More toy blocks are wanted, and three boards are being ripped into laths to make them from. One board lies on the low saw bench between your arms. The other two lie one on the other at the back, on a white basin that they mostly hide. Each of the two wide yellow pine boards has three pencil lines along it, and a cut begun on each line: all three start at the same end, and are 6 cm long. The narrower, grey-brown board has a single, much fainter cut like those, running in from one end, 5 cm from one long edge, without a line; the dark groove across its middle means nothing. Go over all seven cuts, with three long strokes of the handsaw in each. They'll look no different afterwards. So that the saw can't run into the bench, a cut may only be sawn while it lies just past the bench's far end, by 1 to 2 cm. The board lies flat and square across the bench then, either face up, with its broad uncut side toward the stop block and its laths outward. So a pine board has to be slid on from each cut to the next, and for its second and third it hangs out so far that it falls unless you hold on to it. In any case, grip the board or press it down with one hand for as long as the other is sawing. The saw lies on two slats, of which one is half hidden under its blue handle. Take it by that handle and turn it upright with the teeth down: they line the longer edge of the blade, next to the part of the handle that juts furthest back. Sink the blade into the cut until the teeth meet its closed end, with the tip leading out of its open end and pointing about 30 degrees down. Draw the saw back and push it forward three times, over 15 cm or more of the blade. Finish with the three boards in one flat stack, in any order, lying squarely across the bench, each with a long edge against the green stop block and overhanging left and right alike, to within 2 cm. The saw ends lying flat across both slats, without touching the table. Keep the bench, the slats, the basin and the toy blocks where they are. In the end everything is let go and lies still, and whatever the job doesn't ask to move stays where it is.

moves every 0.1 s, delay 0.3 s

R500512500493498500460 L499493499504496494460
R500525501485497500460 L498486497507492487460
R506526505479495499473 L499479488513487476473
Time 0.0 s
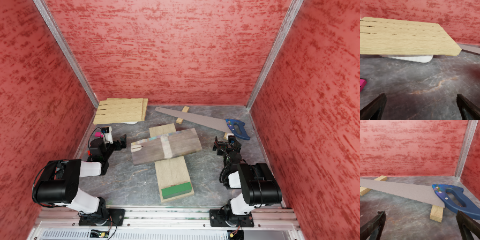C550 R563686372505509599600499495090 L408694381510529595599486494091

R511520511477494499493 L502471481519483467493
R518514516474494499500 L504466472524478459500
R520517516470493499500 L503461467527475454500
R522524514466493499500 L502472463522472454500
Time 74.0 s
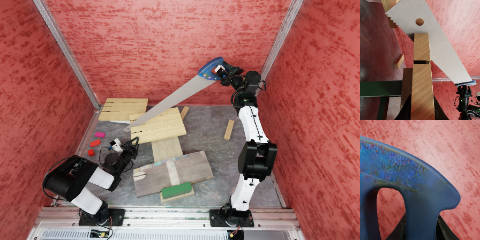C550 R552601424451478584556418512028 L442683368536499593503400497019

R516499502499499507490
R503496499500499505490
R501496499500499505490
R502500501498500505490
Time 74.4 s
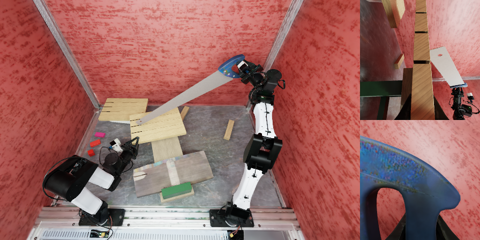C550 R574603429454478586562423514028 L442683368536499593503400497019

R502502502497500505490
R502503503496501505490
R503503503496501505490
R503503503496501505490
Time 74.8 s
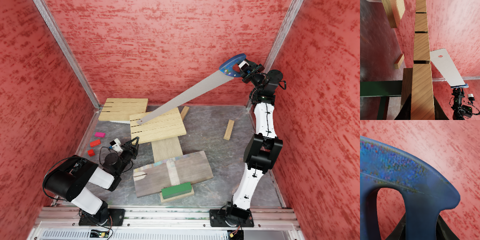C550 R574601428453475585562422512028 L442683368536499593503400497019

R503504503496501505490
R503504503496501505490
R502504502496500504490
R501504502497500503490
R500504501
R500503501
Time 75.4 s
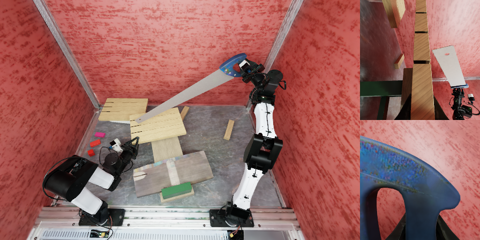C550 R574601429454475585564424512028 L442683368536499593503400498019

R500503501
R499503500
R499502500
hold
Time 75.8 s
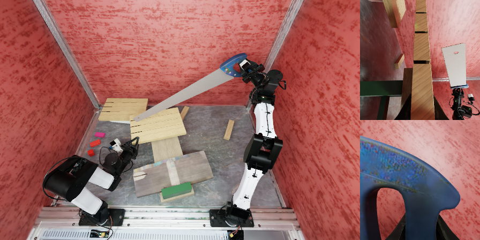C550 R575601429455476586566426514028 L442683368536499593503400498019

R496501500500500499490 L500501501499500499490
R493501499501501499490 L500502502
R483501498501502498490 L500503502499500498490
R473500495502502497490 L499503503
R465492490505502495490 L500503503
R460480482507501494490 L500501503
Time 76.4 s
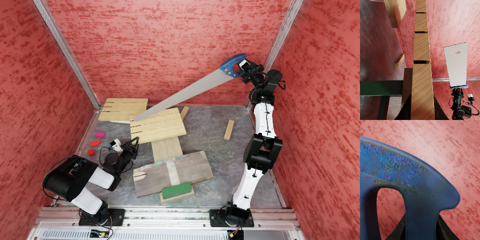C550 R574603430455477586566427515028 L442683368536500593502400499019

R460471478510501493490 L500501502
R461468476511501494490 L500500502
R463470477510502494490 L500500502
R463475479510502494490 L500500502
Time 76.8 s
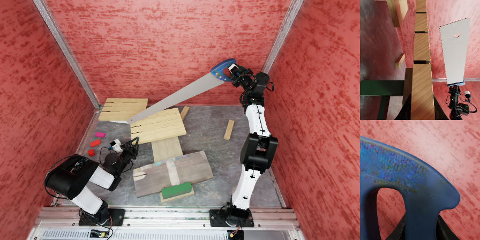C550 R563610432455481587566427518028 L442684368536500593501400500019

R464477481509501494490 L500500502
R465478481509500495490 L500500502
R473477481509500495490
R480477481509500495490
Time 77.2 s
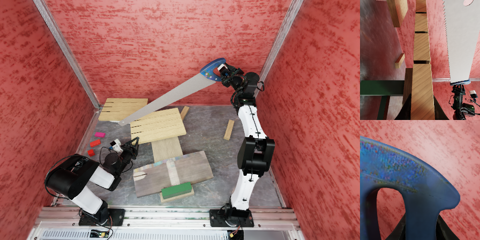C550 R550608429454480587564425517028 L442684368536500593500400500019

R490475484510500494490
R496473486510499493490
R499472487511499492490
R500470488512499491490
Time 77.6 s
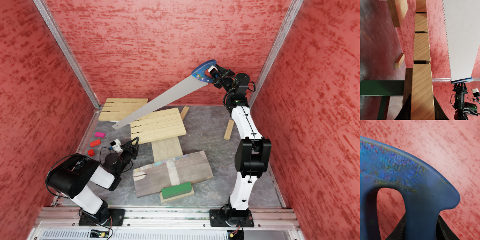C550 R541609428453481586563424518028 L442684369536500593500400500019

R497466487513499491490
R495465486514499492490
R490470483515499493490
R485475481515500493490
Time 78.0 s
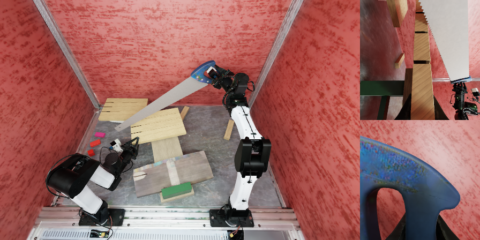C550 R541610428453483587560422517028 L442684369536500593500400499019

R478480475515500494490
R471483470516500494490
R466483465517500494490
R464481463518499494490
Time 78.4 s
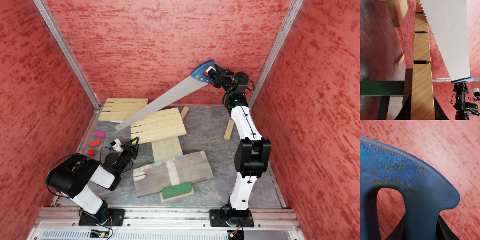C550 R539610428454483587560422516028 L442684369536500593500400499019

R465481463518499494490
R466482464518499494490
R467483466517500495490
R467485467517499495490
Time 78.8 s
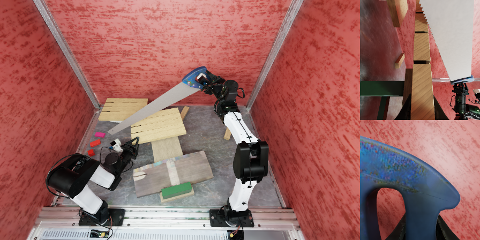C550 R529616422454483587560422516028 L442684369536500593500400500019

R469489471515499494490
R472493475513499493490
R479491483511499494490
R482485489510498495490
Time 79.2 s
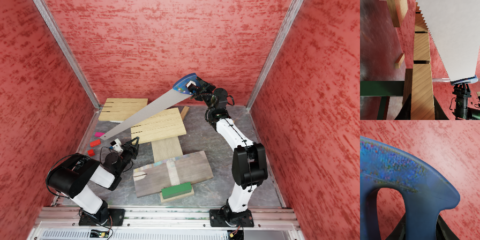C550 R517621416454482587560421515028 L442684369536500593500400499019

R487483493510497495490
R491486498508497496490
R493485498508497496490
R494485498508497496490
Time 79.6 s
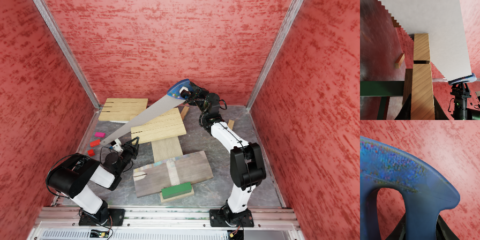C550 R511626414454485588557419516028 L442684369536500593500400500019

R494485498508497496490
R493485498509497496490
R494485498509497496490
R494485498509497496490
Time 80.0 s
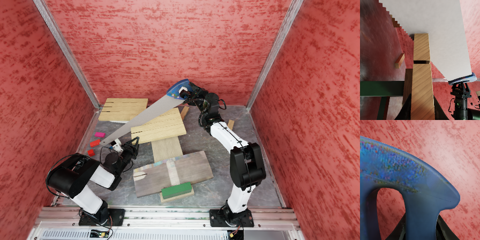C550 R511626414454485588557419516028 L442684369536500593500400500019

R494485497509497497490
R496487497508498497490
R498490497506499498490
R500493499504500499490
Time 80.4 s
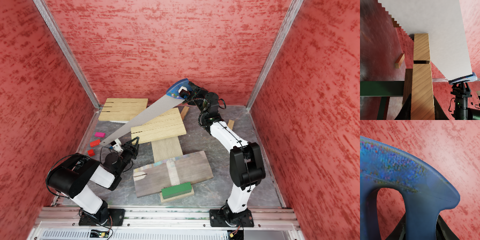C550 R510626414453485587556418515028 L442684369536500593500400500019

R501497500
R502499501
R502500501
R502501501
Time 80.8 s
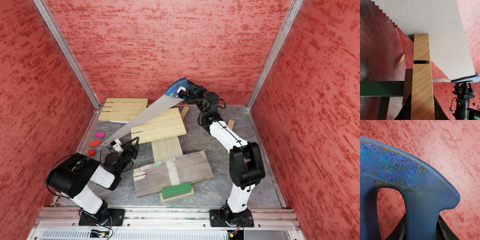C550 R508623413450481585554416512028 L442684369536500593500400499019

R502501501
R502501501
R502501501
R502501501
R502501501
R502501501
R502501501
R511499504498498499490
R519498507496496498490
R544487514493495498490
R565478520491495498490
R581471523491496499490
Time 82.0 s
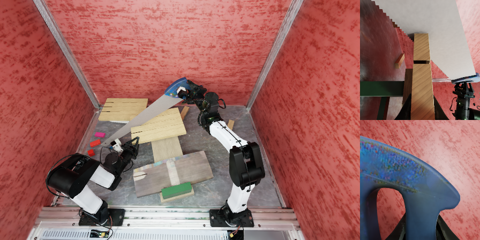C550 R508622413450480584553416512028 L442684369536500593500400499019

R585470523491497500490
R569476517494499500490
R553482512496501500490
R519496502499503499490
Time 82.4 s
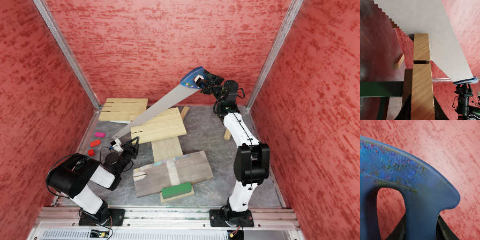C550 R531610420451481585554417512028 L442684369536499593501400499019

R494504495502504499490
R462520486503505499490
R440529478505506499490
R420531471506504497490
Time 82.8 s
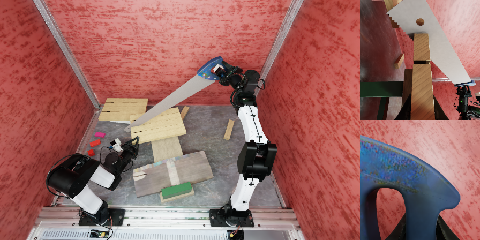C550 R547602424453480586555417511028 L442684369536499593501400499019

R415527467508502497490
R433521472506500496490
R451519479503499496490
R483507490500496496490
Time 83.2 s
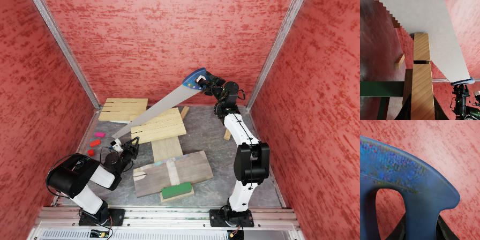C550 R526617420454481587557419513028 L442684369536500593500400500019

R507502499496494497490
R539491508493493498490
R562479515491493498490
R580468519491494498490
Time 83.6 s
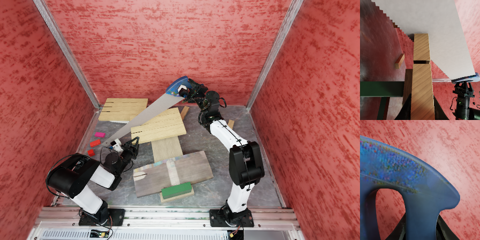C550 R510622415452480585554417511028 L442684369536500593500400499019

R583467520491495499490
R565477515493497499490
R548486512495499500490
R514502502497501499490
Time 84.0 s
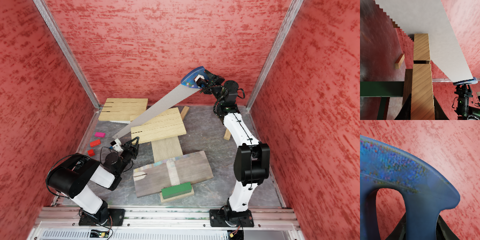C550 R532609420453480586554417510028 L442684369536499593501400499019

R491509496500502499490
R460523486502503499490
R438532478504504499490
R418533470506503497490
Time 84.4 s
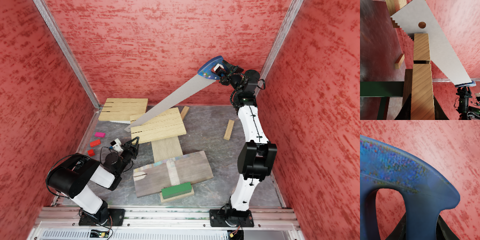C550 R548602424454479586555417509028 L442684369536499593501400499019

R412528466508501496490
R430522471506499496490
R449520478503497496490
R482509489499495496490
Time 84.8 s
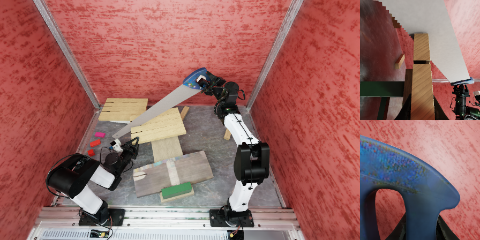C550 R527616420455481587557419512028 L442684369536500593500400500019

R506504498495493497490
R537492508492492497490
R561480515490492497490
R578469519491493498490
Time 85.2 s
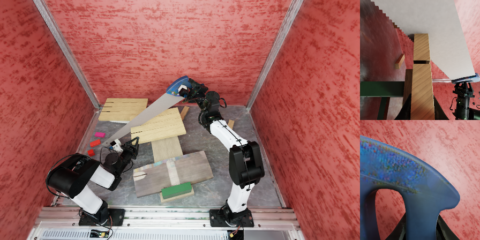C550 R510621415453479585555417509028 L442684369536500593500400500019

R581469519491494499490
R563479515492496499490
R547487512494498499490
R514502502496500499490
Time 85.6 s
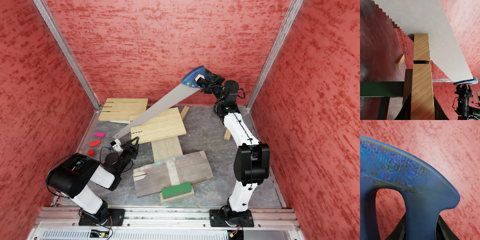C550 R532609420453479586555417509028 L442684369536499593501400499019

R490511495500501499490
R459525485501502499490
R436533477503504498490
R416533469505502497490
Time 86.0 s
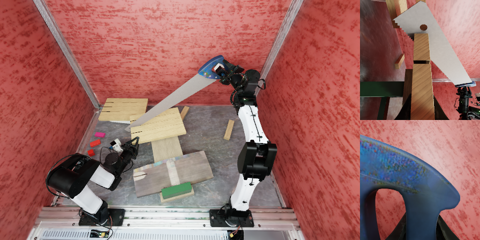C550 R548601424455479587555417508028 L442684369536499593501400499019

R410528465507500496490
R429523471506498496490
R448521478502496496490
R481510489498494497490
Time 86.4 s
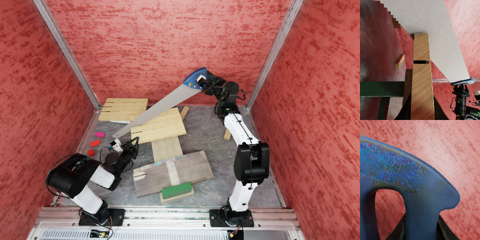C550 R527616420456481588557419511028 L442684369536500593500400500019

R505505497494492497490
R536492507491491498490
R561479514490490499490
R585468519490490500490
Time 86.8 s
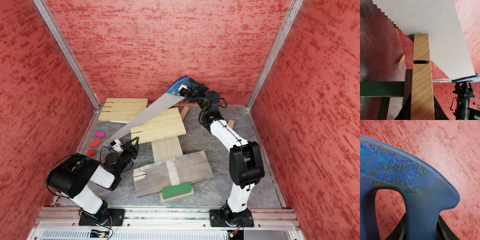C550 R511621415454479586555417509028 L442684369536500593500400500019

R594469522489490503490
R593483523489491506490
R591495524490493508490
R574508519490494509490
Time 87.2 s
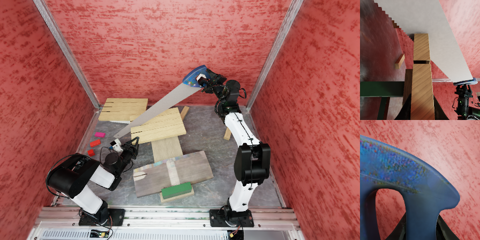C550 R535608421454478586555417509028 L442684369536499593501400499019

R558510515492495509490
R530507506494495507490
R508498499497495505490
R495494495498495504490
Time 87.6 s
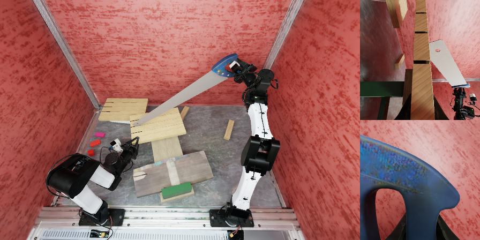C550 R568602429456477587561421509028 L442684369536499593501400499019

R493493494499495503490
R493497496497496503490
R494500497496496504490
R494501498495496504490
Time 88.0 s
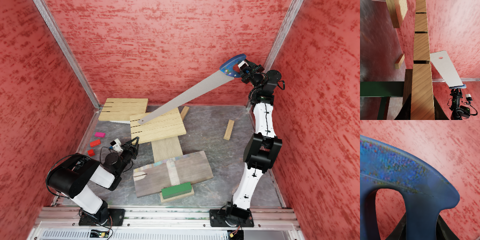C550 R575603431457476587563423509028 L442684369536499593501400499019

R494502498495496504490
R495502498495496504490
R495502498495496504490
R496502499495497504490
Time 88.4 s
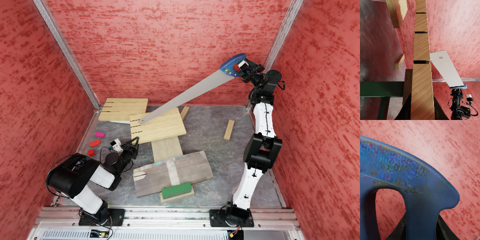C550 R575602430457475586562422508028 L442684369536499593501400499019

R498501499496499503490
hold
R499498499
R499496498
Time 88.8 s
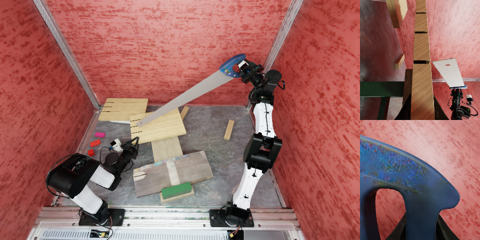C550 R574603430454476586564424513028 L442684369536499593501400499019

R499495498
R500494498
R500494497
R501494497
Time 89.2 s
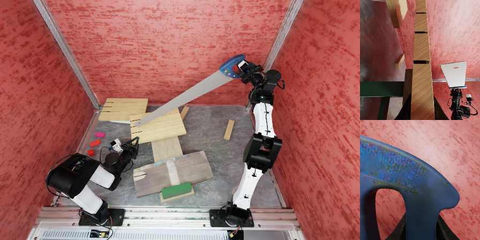C550 R574604430454478586565425515028 L442684369536499593501400499019

R500494498
R500495498
R497494497503502499490 L501484500505501497490
R493494497503503499490 L502469501510501494490
R481495495504504498490 L501467505511502494490
R471500494504504498490 L500465510512502493490
R463506495503504497490 L497464522512502493490
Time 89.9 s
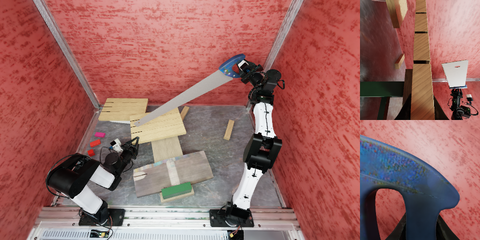C550 R573602430455477586565425514028 L442684369536499593501400499019

R461508496503504496490 L494463532513501493490
R463510497503505496490 L492463533513500493490
R466511497503506497490 L492463527513499492490
R467512497502506497490 L497465515512500492490
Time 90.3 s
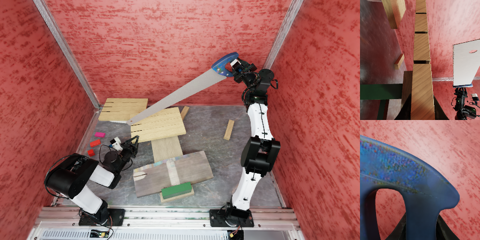C550 R562599427455475586565425512028 L441683372537499593502400498019

R466511497502505497490 L503466507511502491490
R473510497502504497490 L505488504503502493490
R481511498501502497490 L505510504496502496490
R493509500501502497490 L505509504496502496490
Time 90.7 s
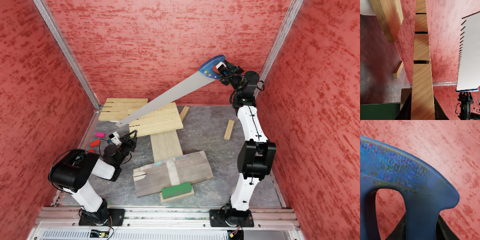C550 R548602425456476587564424512028 L438682379535498594504400496019

R500508502501502498490 L505507503497502497490
R504507502502502498490 L505504503498502498490
R504507502502502498490 L505503503
R503506501502501497490 L505503503
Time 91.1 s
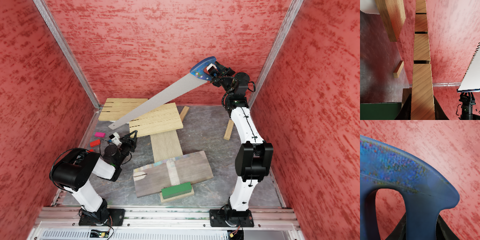C550 R539603423456477587564424512028 L438683379534499594502400498019

R502505500503500497490 L505503503
R501503500503500498490 L505503503
R501500499503500498490 L504502502
R501496499503500499490 L503501500
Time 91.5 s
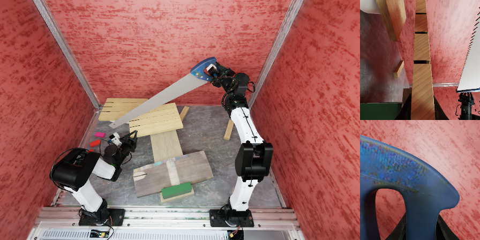C550 R540604424458478588564424512028 L438684379534499594501400499019

R501496499 L503501499
R500497499 L502501499
L503501499
L502501499
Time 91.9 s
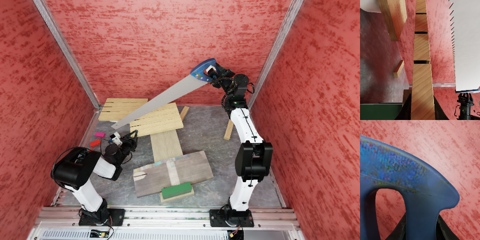C550 R540605424458477588563423510028 L438684380535500594500400499019

L502501499
R499502500 L502501499
L502501499
hold
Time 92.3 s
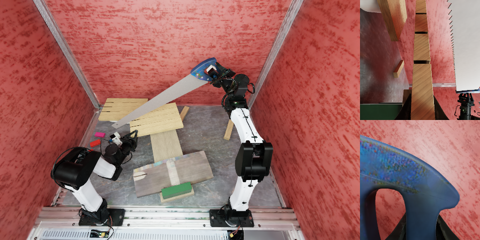C550 R540604424458476587563422509028 L438684380535500594500400499019

R500502504499499498490 L501500500
R499503508499499495490 L500500500
R500501509500500494490
R501499510501500493490 L500501500
R501503511500501494490
R500510512499501495490
R494518511498502496490
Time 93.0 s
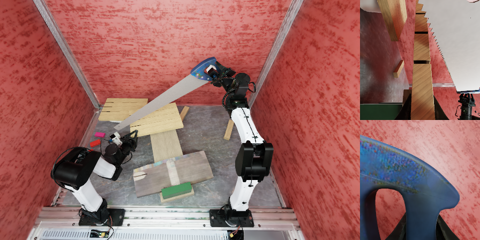C550 R540602423456476586560420508028 L438684380535500594500400499019

R488521508499502497490
R480526502499503498490
R474529497500503498490
R468526489501503497490
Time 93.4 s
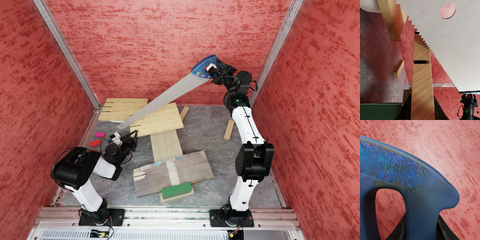C550 R540599422455474586557418505028 L438684380535500594500400500019

R466517483504502496490
R465511479506502496490
R466510479506502496490
R466513481505502496490
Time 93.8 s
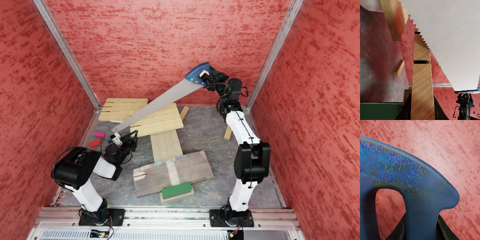C550 R532609421457477587560420508028 L438685380535500594499400501019

R466516483504503497490
R470517487503503497490
R471515488502501497490
R476508493503500498490
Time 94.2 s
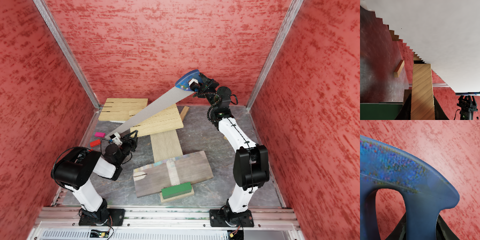C550 R521615415456476587558419507028 L438685380535500594499400500019

R479505498502499498490
R484504503
R488506507500499499490
R491506508
